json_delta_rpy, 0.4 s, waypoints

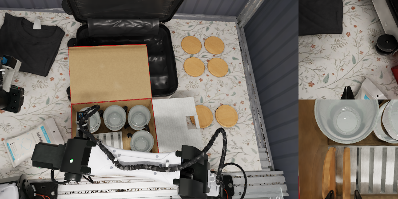R 130 102 132, 36 2 -93, 8 -100 1, 25. L 292 306 182, 54 -15 -83, -26 -97 1, 0. Camera 1 7 886, 35 -13 -93, -4 -99 12

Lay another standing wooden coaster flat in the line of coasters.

{"right": {"position": {"x": 0.0, "y": -2.6, "z": -20.0}, "rotation": {"roll": -0.2, "pitch": 0.1, "yaw": 0.0}}, "left": {"position": {"x": 0.0, "y": -0.1, "z": 0.0}, "rotation": {"roll": 0.0, "pitch": -0.1, "yaw": 0.0}}}
